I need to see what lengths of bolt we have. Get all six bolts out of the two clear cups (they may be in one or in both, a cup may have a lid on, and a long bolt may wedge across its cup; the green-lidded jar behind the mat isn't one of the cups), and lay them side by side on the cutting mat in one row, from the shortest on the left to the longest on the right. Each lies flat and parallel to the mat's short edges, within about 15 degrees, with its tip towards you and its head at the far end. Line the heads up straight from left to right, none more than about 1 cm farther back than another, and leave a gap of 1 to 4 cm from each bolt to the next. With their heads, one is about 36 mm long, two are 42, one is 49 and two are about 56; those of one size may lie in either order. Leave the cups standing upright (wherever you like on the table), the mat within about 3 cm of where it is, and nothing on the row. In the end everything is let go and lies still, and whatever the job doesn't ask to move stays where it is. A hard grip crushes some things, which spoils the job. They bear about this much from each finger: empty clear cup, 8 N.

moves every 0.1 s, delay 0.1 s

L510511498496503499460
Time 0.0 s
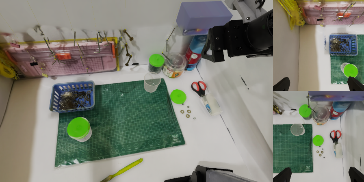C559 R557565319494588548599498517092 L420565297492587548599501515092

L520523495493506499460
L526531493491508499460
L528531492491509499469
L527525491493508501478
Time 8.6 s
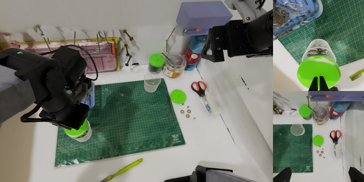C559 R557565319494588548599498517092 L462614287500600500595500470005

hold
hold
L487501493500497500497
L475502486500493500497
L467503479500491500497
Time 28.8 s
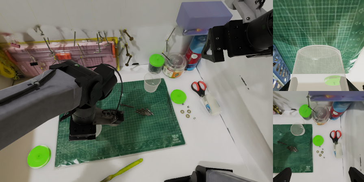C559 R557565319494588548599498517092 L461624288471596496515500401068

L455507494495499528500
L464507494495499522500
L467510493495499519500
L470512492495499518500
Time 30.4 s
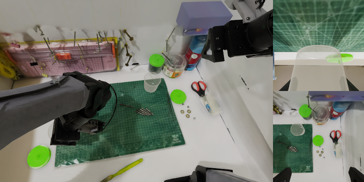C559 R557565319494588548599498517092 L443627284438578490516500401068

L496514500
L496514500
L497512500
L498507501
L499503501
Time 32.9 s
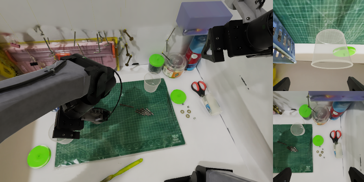C559 R557565319494588548599498517092 L450618291443582495513503401092

L542498515497509484500
L546503518497509483500
L548506520498510482500
L550507523499510481500
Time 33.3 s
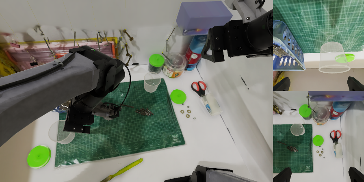C559 R557565319494588548599498517092 L460618296453588497506499400092

L552508526500510480500
L554509527501510479500
L555509527501510479500
L555510527501510478500
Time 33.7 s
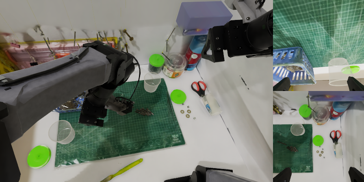C559 R557565319494588548599498517092 L470621302464593498499498400092

L556510528500510478500
L554509527500510479500
L545505522501508482500
L541504518501508484500
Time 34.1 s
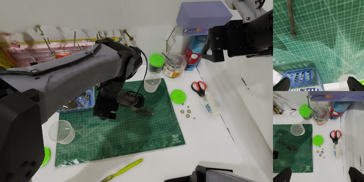C559 R557565319494588548599498517092 L482627309479598498492497400092

L537502516501507485500
L537502516502507485500
L534502515502506486500
L532500513502506487500
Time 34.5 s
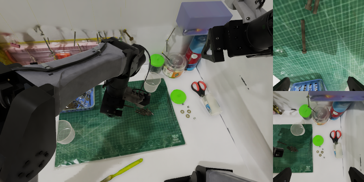C559 R557565319494588548599498517092 L488629312486599498488496401092

L530499514502505488500
L529498513502505489500
L528498512502505489500
L527498511502505490500
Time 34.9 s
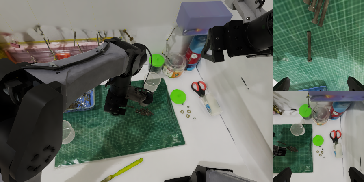C559 R557565319494588548599498517092 L491630313490599497486496401092

L527498511502505490500
L525497510502505491500
L522496509503504491500
L520495508503503492500
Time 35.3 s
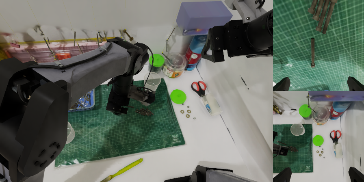C559 R557565319494588548599498517092 L493631315492600497484496401092

L519494507503503492500
L518494507502503492500
L518494506502503492500
L516495506502503494500
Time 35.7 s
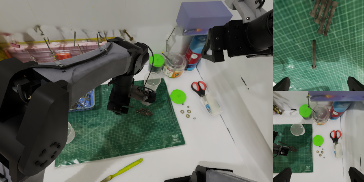C559 R557565319494588548599498517092 L494631315494600498484497401092

L512497504502502496500
L506499502
hold
hold
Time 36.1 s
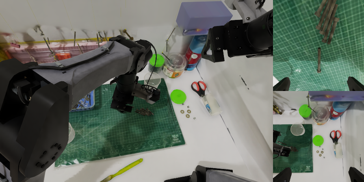C559 R557565319494588548599498517092 L498630316499600500481500402092

L498501500
L498501500
L498500500
L498501500
L498501500
L498501500
hold
L502507499500500500460
L504512499500501500460
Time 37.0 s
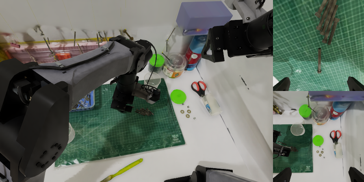C559 R557565319494588548599498517092 L498630316500600500481500402074

L504513498500501500460
L503516496499501501476
L501516495499500501485
L500516494
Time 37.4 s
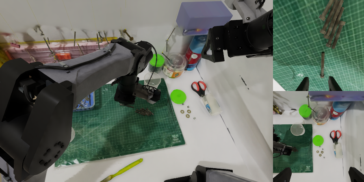C559 R557565319494588548599498517092 L499633318500600501481501402030

L499515494
L499513495
L500514495
L499515494
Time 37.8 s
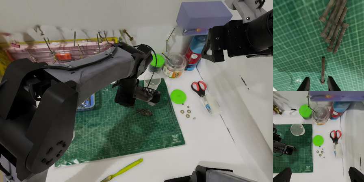C559 R557565319494588548599498517092 L499635318500600501481501402030

L499513494
L499510494
L499507494
L499506494
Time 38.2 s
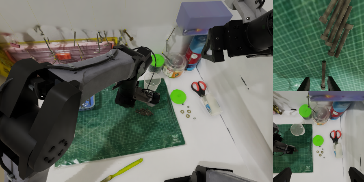C559 R557565319494588548599498517092 L500637318500600501481501402030

L499506493
L499506493
L498505494
L499502497
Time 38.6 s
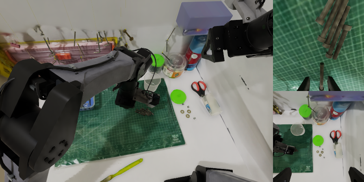C559 R557565319494588548599498517092 L499639316500600500480500402030

hold
hold
hold
L500502500500500500471
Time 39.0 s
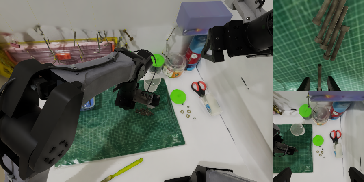C559 R557565319494588548599498517092 L499639316499600500481500402030

L500503500500501500471
L499503500500501500489
L499503500
L499503500
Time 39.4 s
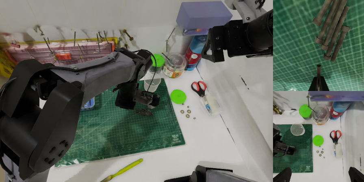C559 R557565319494588548599498517092 L499639316500600500481500402005

L499503500
L500498501
L501494502
L501482502
L501471502
L501472502
L499477500
L497484497
L498486497
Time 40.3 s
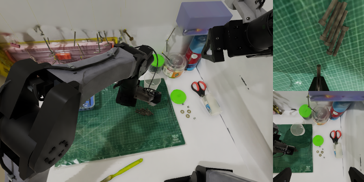C559 R557565319494588548599498517092 L500635317500600500481500402005

L499486499
L499486500
L500486500
L500489501
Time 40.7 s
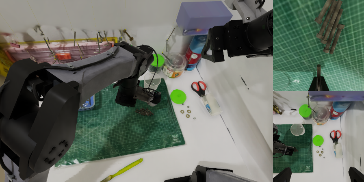C559 R557565319494588548599498517092 L500634316499600499481499402005

L500492500
L500493501
L501493502
L501494503
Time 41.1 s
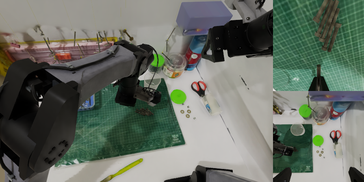C559 R557565319494588548599498517092 L499633316498600498480498402005

L501494502
L501495502
L500497502
hold
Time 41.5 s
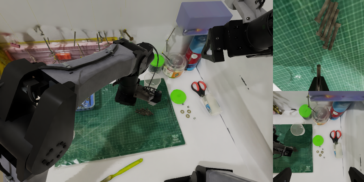C559 R557565319494588548599498517092 L500632316499600499480499402005

hold
hold
L507501494500507500496
L514502488500515500496
L519502484500521500496
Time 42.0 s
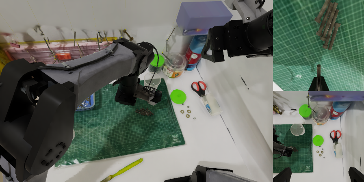C559 R557565319494588548599498517092 L501632316499600500476499403005

L522502480500524500496
L521503479500526500496
L519504480499526501496
L518506479499526501496
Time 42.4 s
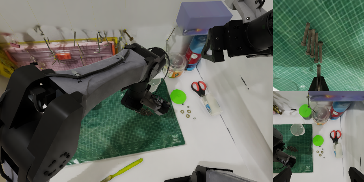C559 R557565319494588548599498517092 L508631311500600500456500410005

L518507479499526501496
L517508478499527501496
L517508478499527501496
L517508478499527501496
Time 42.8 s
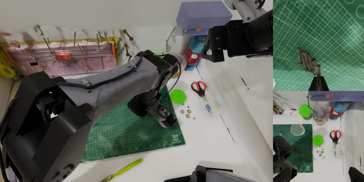C559 R557565319494588548599498517092 L515631305500600500431500427005

L517508479499526501496
L517509479499526501496
L518509479499526501496
L519509479499527501496
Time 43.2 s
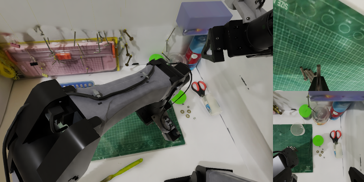C559 R557565319494588548599498517092 L521631299500600500415500448005

L519509480499526501496
L514509487499519501496
L512512490499517501496
L510516491499514502496
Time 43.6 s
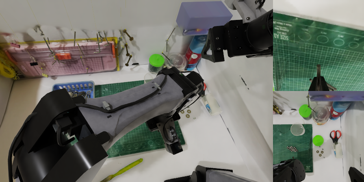C559 R557565319494588548599498517092 L526630294501600501405501467005

L509518491498513502496
L508521492498510502496
L506524495498507502496
L504527497498504502496
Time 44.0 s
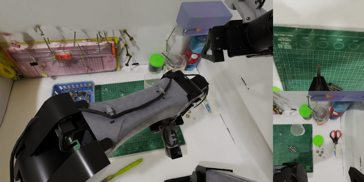C559 R557565319494588548599498517092 L528630292501600501403501478005

L504530497498503503496
L503533496498503503496
L502534495498503504496
L501533495497503504496
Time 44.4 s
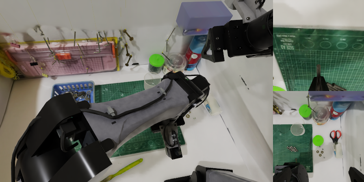C559 R557565319494588548599498517092 L530630293503600503402504480005

L498533494497502505496
L497532494497501505496
L496531494497501505496
L496531494496501505496
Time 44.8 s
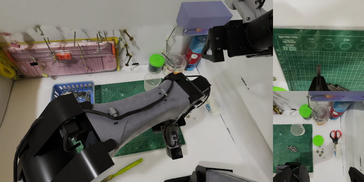C559 R557565319494588548599498517092 L531631293504600503402504481005

L495530494496501505496
L496526495497500505496
L497516496498500503496
L500505499
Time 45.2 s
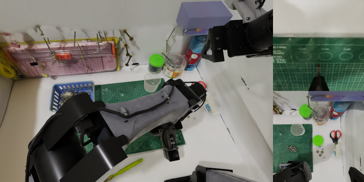C559 R557565319494588548599498517092 L529638291499600500402499482005

hold
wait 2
R515500502503500501500 L501497501500500500518
R529500505507500503500 L501495501500500500518
R533500506508499503500 L501494501500500500514
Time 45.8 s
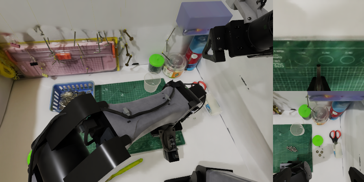C559 R562566319494587548599499514092 L529639291499600500402499482021

R518497506508496502500 L502490502
R501493506508493501500 L503485503
R494493505506494501500 L503479503
R494495503505495501500 L501475501
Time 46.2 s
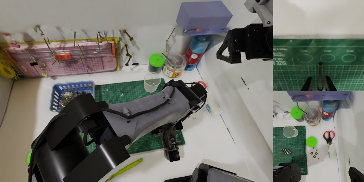C559 R567566320493586551599500514092 L531637292501600501402501482022

R496495502504497501500 L496477500499493502500
R496495502504497501500 L493479501498486502500
R497496501503498500500 L493482503498478502500
R498498501 L493484506499474502500
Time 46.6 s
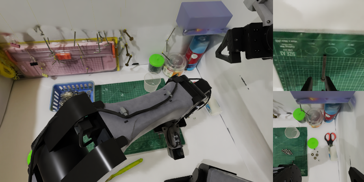C559 R566566320491584553599500516092 L531634292500600501403501477022

L493487507499471501500
L491490508499469502500
L489492509498468502500
L491491510498468502500
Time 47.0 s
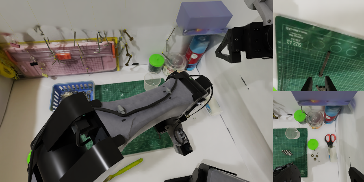C559 R566565320491584554599500517092 L531631294501600501413501451022

L491492510499468502500
L492494509499468502500
L491495508498468502500
L491495509498468502500
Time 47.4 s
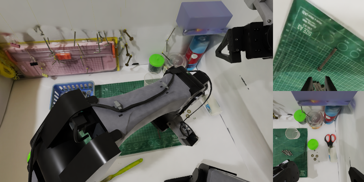C559 R566565320491584554599500517092 L530631296501600501430501429022

L492494511499468501500
L492494510499468501500
L493494510499468501500
L493494510499468501500
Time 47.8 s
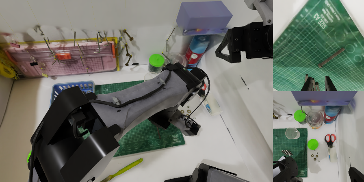C559 R566565320491584554599500517092 L528631298501600501453501412022

L493494510499468501500
L492494510498468502500
L493494510498468502500
L493494510499468501500
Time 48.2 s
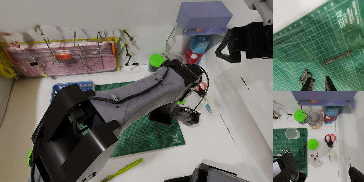C559 R566565320491584554599500517092 L528630300500600501476501403022

L492495509499468501500
L492494509499468501500
L492494510499468501500
L493494511499468501500
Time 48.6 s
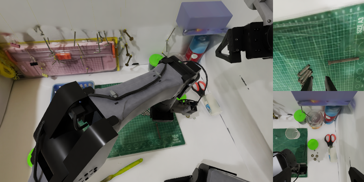C559 R566565320491584554599500517092 L526630303500600501507501400022

L493494511499468501500
L493495510499468501500
L493494510499468501500
L493494510499468501500
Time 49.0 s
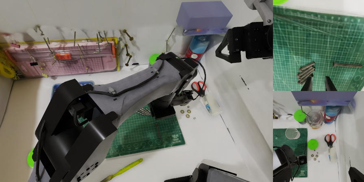C559 R566565320491584554599500517092 L525630305500600501534500406022

L493494511499468501500
L493494511499468501500
L493495510499468501500
L493495510499468501500
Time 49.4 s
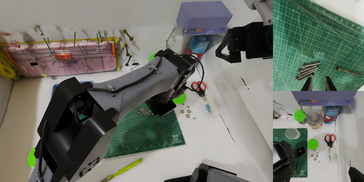C559 R566565320491584554599500517092 L525630307500600501559500419022

L493495507499476501500
L494494506499484501500
L495494504499490501500
L496494504499494501500
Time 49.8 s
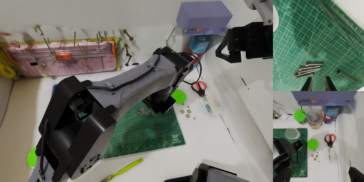C559 R566565320491584554599500517092 L524630308500600500572500431022

L496495504499495501500
L496496503499496501500
L496496502
L497498501
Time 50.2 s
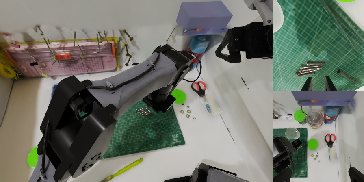C559 R566565320491584554599500517092 L523629309499600500575500433022

hold
hold
hold
hold
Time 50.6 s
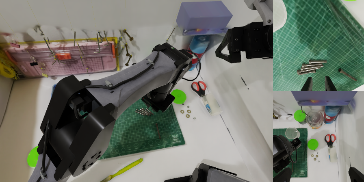C559 R566565320491584554599500517092 L523629309499600499575500434022

hold
hold
L500507502501501499534
L500514504501502499534
L500518505501502499518
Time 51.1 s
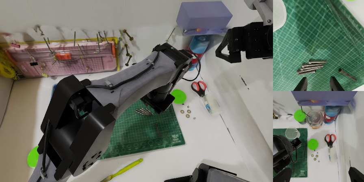C559 R566565320491584554599500517092 L523629309499600499575500434054

L500521504
L500521503
L501520502
L501517503
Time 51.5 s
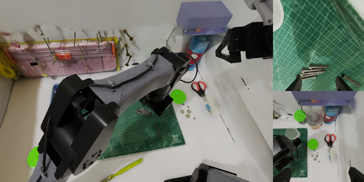C559 R566565320491584554599500517092 L522633310498600499575500434055

L502515503
L501516502
L501517502
L500516501
